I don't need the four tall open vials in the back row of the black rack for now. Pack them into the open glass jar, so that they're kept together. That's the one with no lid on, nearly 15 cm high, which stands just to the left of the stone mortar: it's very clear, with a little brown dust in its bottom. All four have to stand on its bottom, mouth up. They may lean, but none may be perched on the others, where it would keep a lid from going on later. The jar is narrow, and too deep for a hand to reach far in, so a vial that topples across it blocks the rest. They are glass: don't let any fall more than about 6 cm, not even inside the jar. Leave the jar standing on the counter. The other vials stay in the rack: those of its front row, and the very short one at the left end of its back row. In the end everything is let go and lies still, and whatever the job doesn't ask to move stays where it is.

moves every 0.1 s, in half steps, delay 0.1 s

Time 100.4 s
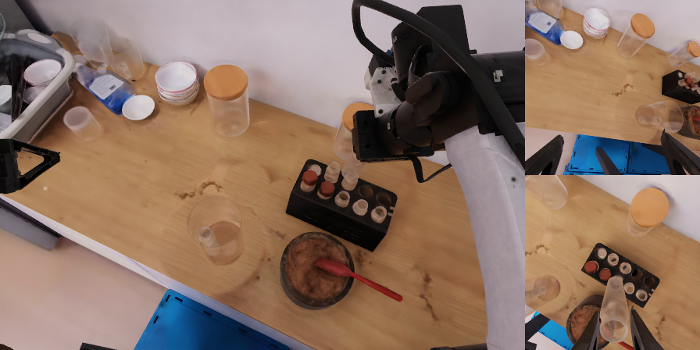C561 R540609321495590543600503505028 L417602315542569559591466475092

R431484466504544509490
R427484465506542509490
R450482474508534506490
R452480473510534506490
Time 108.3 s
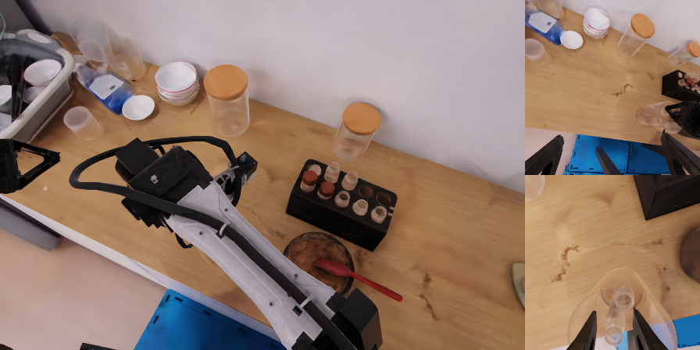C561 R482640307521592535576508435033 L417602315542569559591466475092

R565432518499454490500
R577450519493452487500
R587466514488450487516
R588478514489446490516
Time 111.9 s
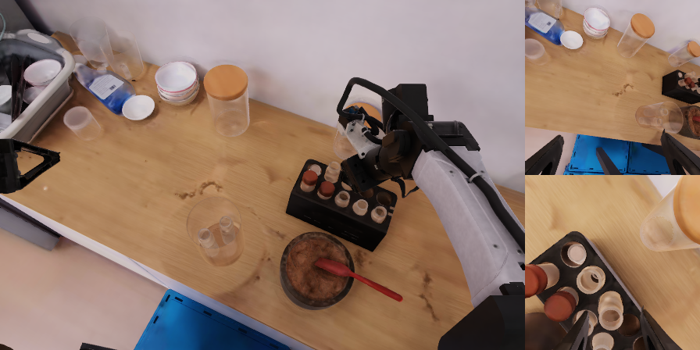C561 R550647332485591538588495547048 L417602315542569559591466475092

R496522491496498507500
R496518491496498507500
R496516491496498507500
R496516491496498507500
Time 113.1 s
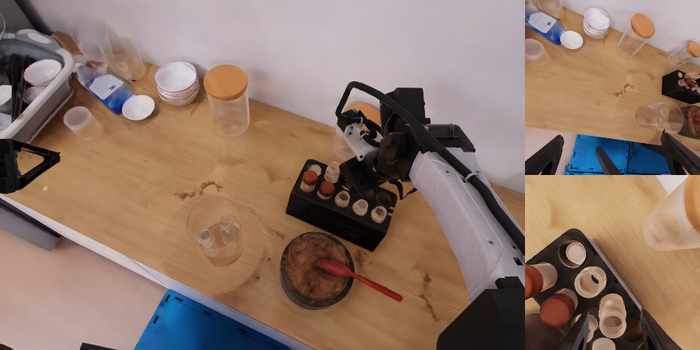C561 R549649332484591537588497548048 L417602315542569559591466475092

R498506494
R498506494
R498506494
R498506494
R498506494
R498506494
R498506494
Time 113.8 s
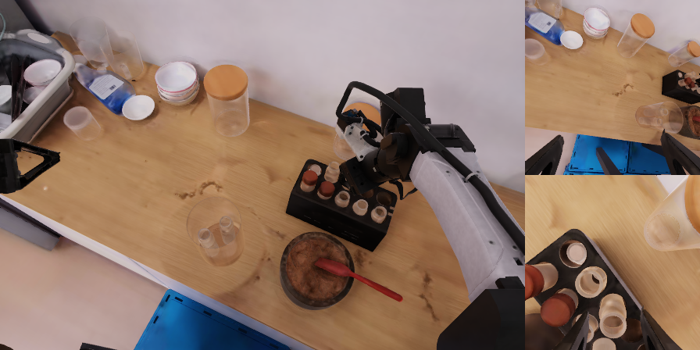C561 R549649332483591537588497548048 L417602315542569559591466475092

R498506494
R499504496
hold
hold
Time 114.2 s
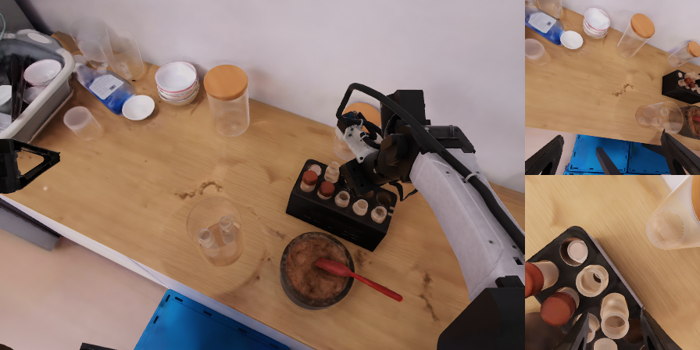C561 R549650331482592536588498548048 L417602315542569559591466475092

hold
R500500500500500500467
R502500499500500500467
R500500500500500500485
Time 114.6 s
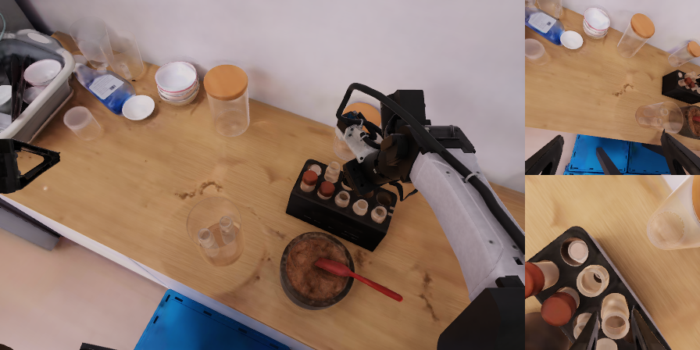C561 R549650331482591536588499548026 L417602315542569559591466475092

R500500500500500500490
R500500500500500500490
R500500500500500500490
R500486506
R499474511
R499442513
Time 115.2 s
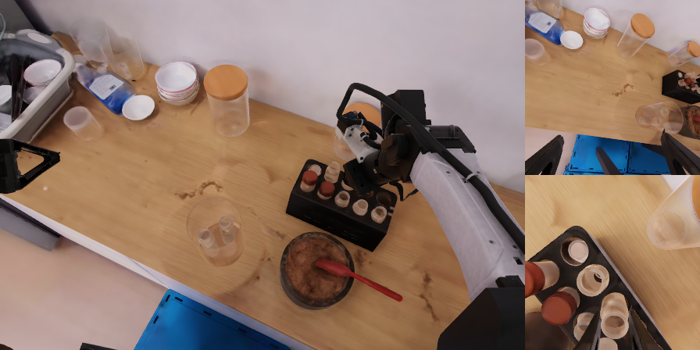C561 R549650331482592535588499548026 L417602315542569559591466475092

R500414515
R500390515508500500490
R498382515509500502490
R497372513511498501490
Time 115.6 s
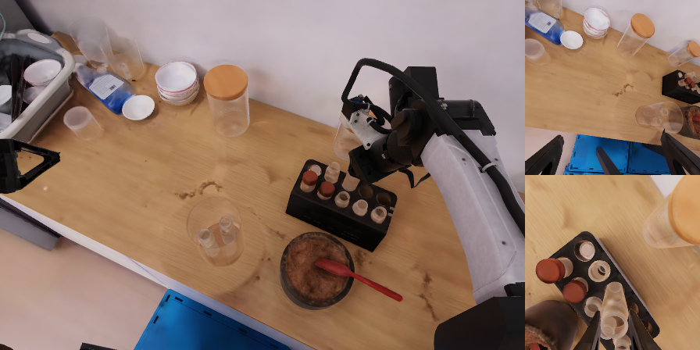C561 R549635330482593533588500548025 L417602315542569559591466475092

R497366511511496503490
R479366497520496505490
R462370487529494507490
R439404473522494507490
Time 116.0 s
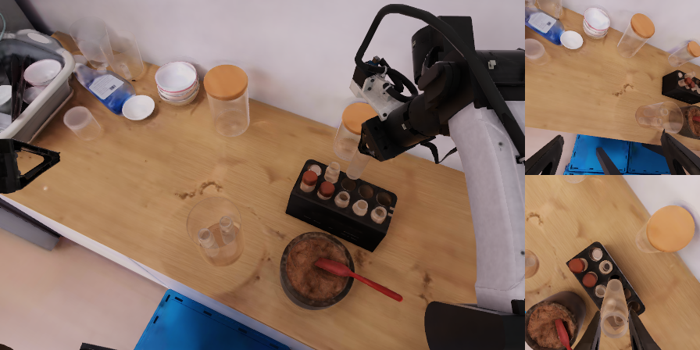C561 R548618331480591537587499549025 L417602315542569559591466475092

R418414462518494506490
R404418457516496506490
R435438465512500505490
R442456470507504502490
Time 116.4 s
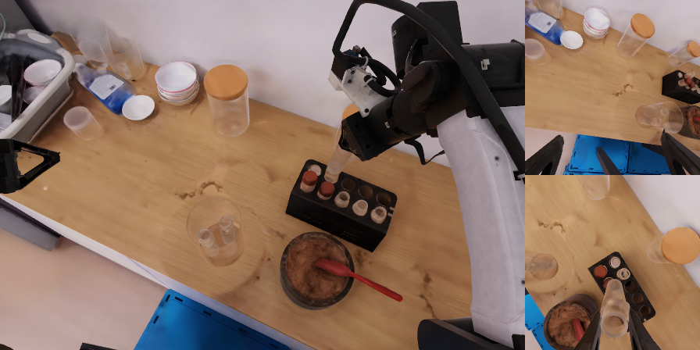C561 R535610327475588540584499555025 L417602315542569559591466475092

R438470467502506501490
R420472463502504499490
R441472466
R448470466506506500490
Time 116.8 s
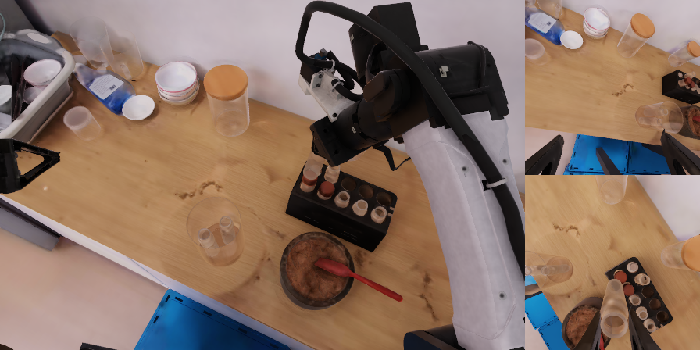C561 R523611324474589538583501556025 L417602315542569559591466475092

R443470463506506500490
R425468460509504502490
R444466467509504502490
R448468468511506501490
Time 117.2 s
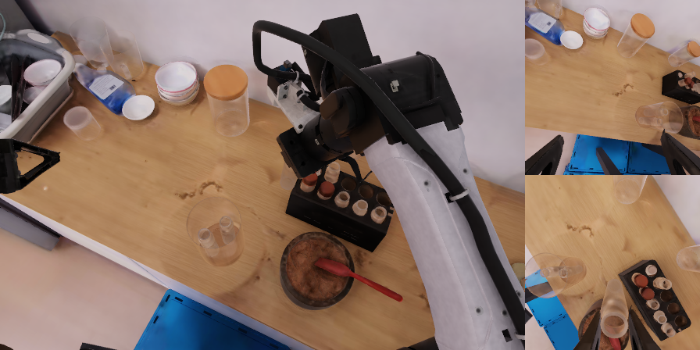C561 R512612319473589536582502557025 L417602315542569559591466475092

R446468467513508503490
R429468459513506503490
R449464464511504503490
R453466469511506503490
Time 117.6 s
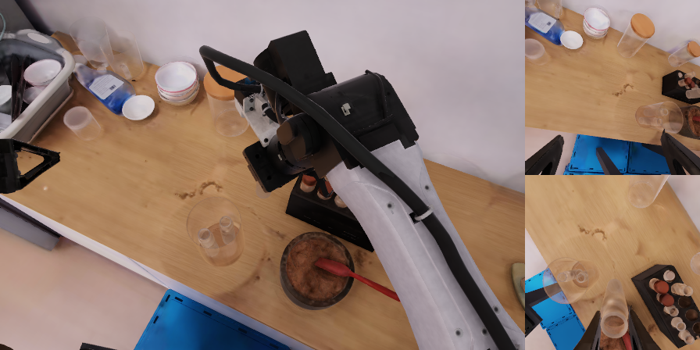C561 R501612315472589537581501558025 L417602315542569559591466475092

R446468469511506503490
R435468463511506503490
R448468468511506503490
R459470480512508505490
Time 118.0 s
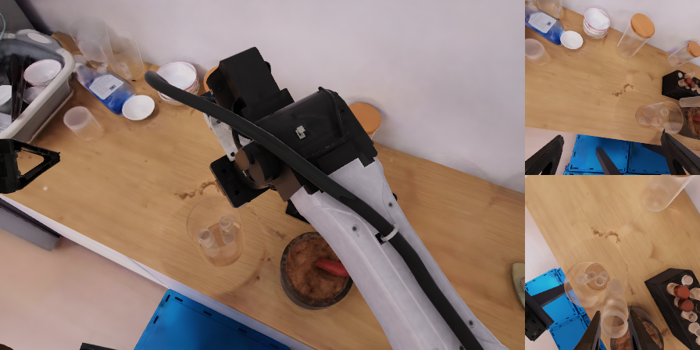C561 R491612310472588538581501559025 L417602315542569559591466475092

R467470486511508503490
R466474482509506504490
R469476483509504504490
R473476491509506504490
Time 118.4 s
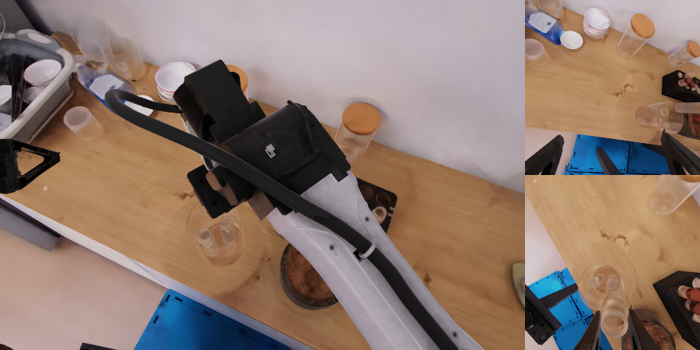C561 R485612307471587539581501559025 L417602315542569559591466475092

R480478493509506502490
R484478496509506502490
R485478498509504502490
R483478498509504502490
